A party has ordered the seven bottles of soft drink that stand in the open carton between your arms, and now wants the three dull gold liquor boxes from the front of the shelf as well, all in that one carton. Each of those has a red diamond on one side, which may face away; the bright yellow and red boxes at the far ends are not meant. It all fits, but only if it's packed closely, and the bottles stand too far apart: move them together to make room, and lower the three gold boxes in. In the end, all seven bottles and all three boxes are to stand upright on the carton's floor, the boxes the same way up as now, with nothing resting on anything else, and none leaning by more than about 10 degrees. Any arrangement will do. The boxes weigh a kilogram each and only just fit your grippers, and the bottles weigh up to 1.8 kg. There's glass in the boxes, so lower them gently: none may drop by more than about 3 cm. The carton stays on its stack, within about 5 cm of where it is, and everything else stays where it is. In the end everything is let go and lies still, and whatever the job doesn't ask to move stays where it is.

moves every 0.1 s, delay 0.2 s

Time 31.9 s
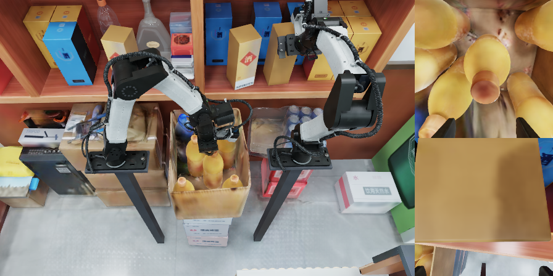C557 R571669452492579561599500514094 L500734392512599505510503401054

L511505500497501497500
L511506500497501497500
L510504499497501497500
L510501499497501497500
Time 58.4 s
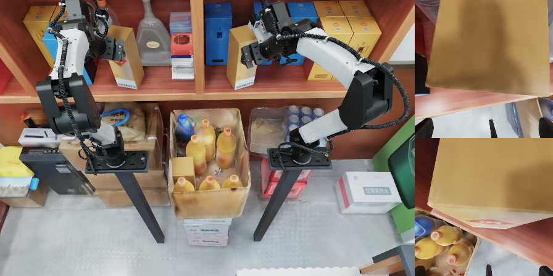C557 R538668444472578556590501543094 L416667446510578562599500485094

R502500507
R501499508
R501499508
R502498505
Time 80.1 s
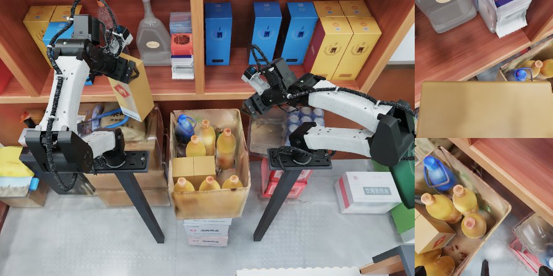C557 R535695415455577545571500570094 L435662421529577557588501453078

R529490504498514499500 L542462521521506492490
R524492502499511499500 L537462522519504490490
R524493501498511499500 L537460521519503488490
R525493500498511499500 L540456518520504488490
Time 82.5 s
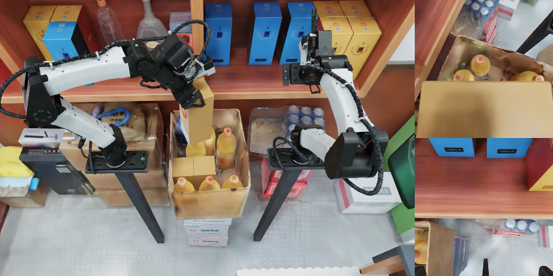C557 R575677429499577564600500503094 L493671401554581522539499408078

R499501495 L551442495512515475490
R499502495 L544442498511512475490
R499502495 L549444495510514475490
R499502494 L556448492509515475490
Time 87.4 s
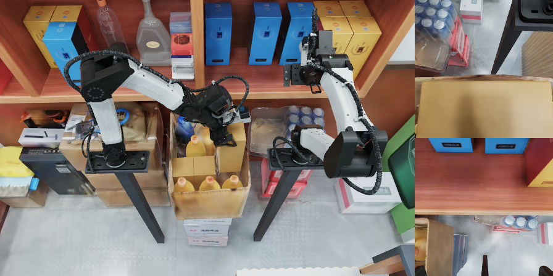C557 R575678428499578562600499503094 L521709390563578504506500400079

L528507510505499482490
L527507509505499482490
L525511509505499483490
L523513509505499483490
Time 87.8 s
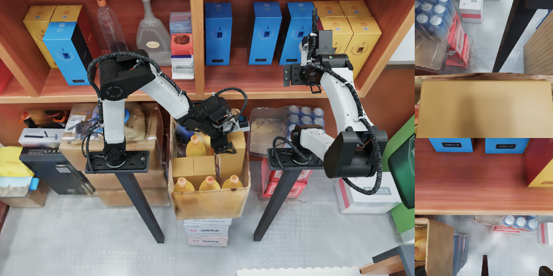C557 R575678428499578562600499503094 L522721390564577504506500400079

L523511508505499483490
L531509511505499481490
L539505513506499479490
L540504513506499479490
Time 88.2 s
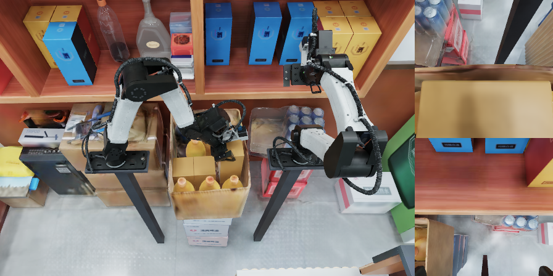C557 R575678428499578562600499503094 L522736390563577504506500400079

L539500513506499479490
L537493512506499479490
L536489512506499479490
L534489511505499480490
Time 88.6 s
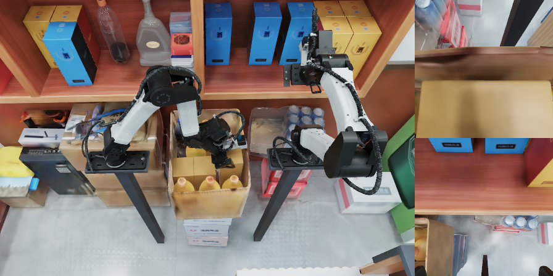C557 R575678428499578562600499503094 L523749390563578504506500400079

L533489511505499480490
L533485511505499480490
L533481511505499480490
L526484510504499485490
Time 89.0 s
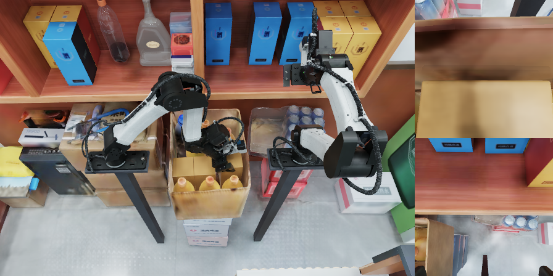C557 R575678428499578562600499503094 L523758390564577504506500400079

L518489508503499489490
L518486508504499489490
L512491507503498491490
L507496506502498494490
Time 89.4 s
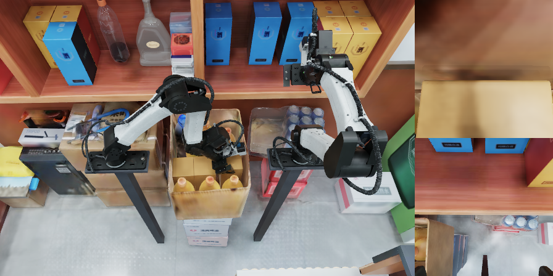C557 R575678428499578562600499503094 L524761390564577504506500400079

L505498505502498495490
L506496506502498494490
L506495506502498495490
L503498505502498496490
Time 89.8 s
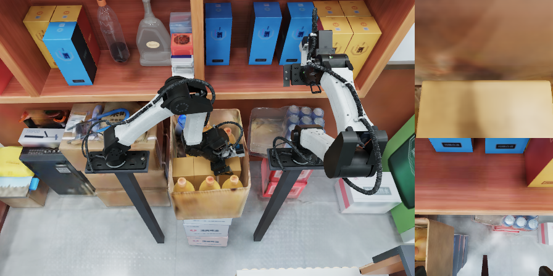C557 R575678428499578562600499503094 L522764390562578504506500400079

L501501505502498497490
L499503505502498498490
L497505504502498499490
L495507504501498500490
L493509503501498501490
L493509503
L493509503
L493508503
L493509503
L493509503
L493508503
L493509503
L493508503
L493509503
L493508503
L493508503
L493508503
L493508503
L493508503
L489512502501498503516
L483516502500497506516
L476511500500498508514
L463508496498498514500
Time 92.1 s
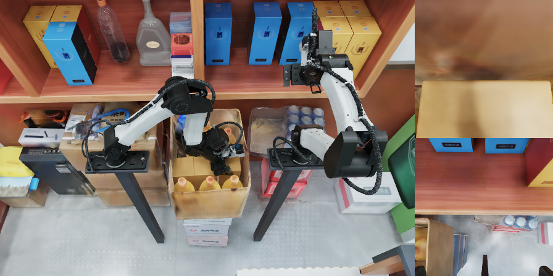C557 R575678428499578562600499503094 L523763390563577504506500400087

L459499495498497515500
L463486496498498514500
L470471499499497512500
L470465500499498512500
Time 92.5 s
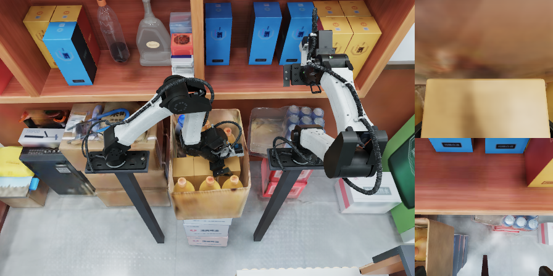C557 R575678428499578562600499503094 L521761390563578504506500400093

L460463500499497514500
L451464501498497517500
L445465499498497518500
L442466500498497519500
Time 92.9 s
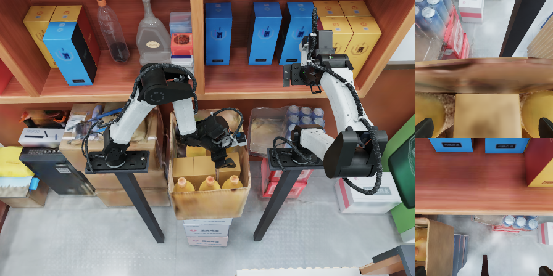C557 R575678428499578562600499503094 L523741390567574505506501400093

L434469501497497520500
L428473501496497522500
L425474502495497523500
L425474500494497524500
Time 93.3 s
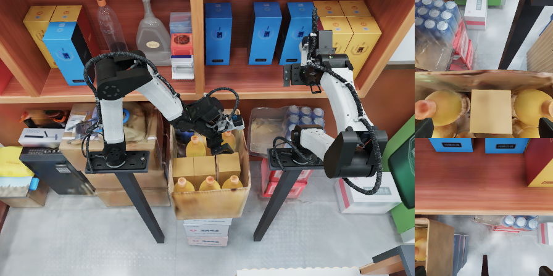C557 R575678428499578562600499503094 L518718392568573508509502400093

L424476497493498525500
L426473496493498524500
L425476495493498524500
L423480493492498525500
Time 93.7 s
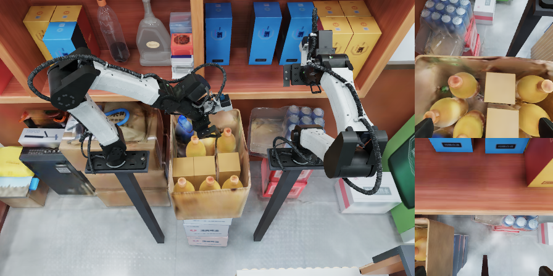C557 R575678428499578562600499503094 L505699397564576512514504401093

L432493490491500524500
L442503487490501522500
L454515484490502519500
L464519483491502517500
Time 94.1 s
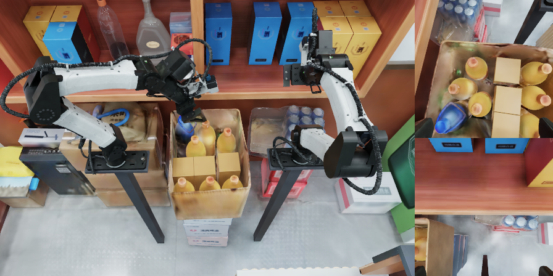C557 R575678428499578562600499503094 L493685400557581515518505402093

L471517485493502513500
L476514487494501511500
L478512488494501510500
L478512489494501510500
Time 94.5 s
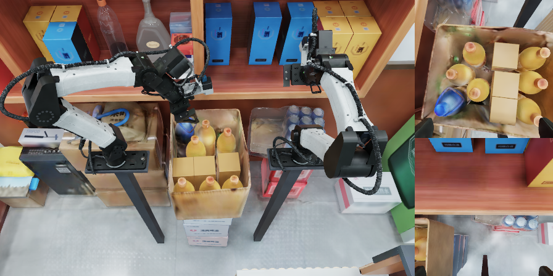C557 R575678428499578562600499503094 L488686399551585512517504402093

L479512489495501509500
L479512489495501509500
L480512489495501509500
L480512489495501509500
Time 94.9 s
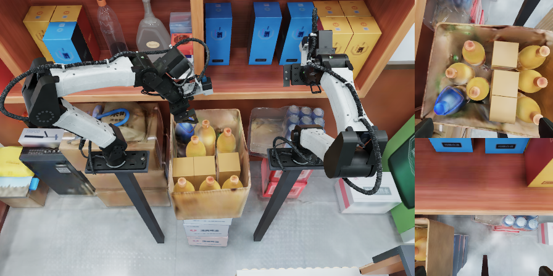C557 R575678428499578562600499503094 L488686399551585512517503402093

L480512489495501509500
L479512490495501509500
L479512490495501509500
L481511490495501508500
L482511491495500508500
L482511491495500508500
L482511491495500508500
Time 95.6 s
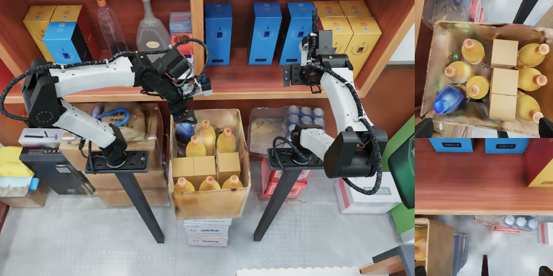C557 R575678428499578562600499503094 L487686398550586511516503401093

L483511491495500508500
L483511491495500508500
L483511491495500508500
L483510492495500508500
L483510492495500508500
L483510492495500507500
L484510492496500507500
L484510492496500507500
L484510492496500507500
L484510492496500507500
L484510492496500507500
L485510492496500507500
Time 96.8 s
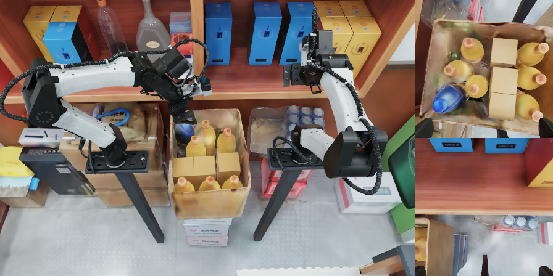C557 R575678428499578562600499503094 L487686398549586511516503401093

L487509494496500506500
L490508495497500505500
L492507497498500504500
L493506497498500503500
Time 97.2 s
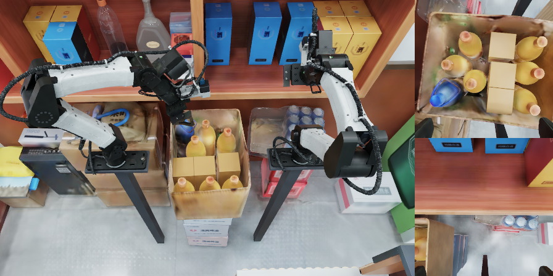C557 R575678428499578562600499503094 L485687397547588509516502401093

L494506497498500503500
L494506497498500503500
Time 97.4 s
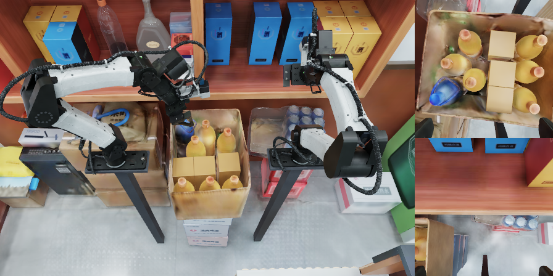C557 R575678428499578562600499503094 L484687397546588509516501401093

done
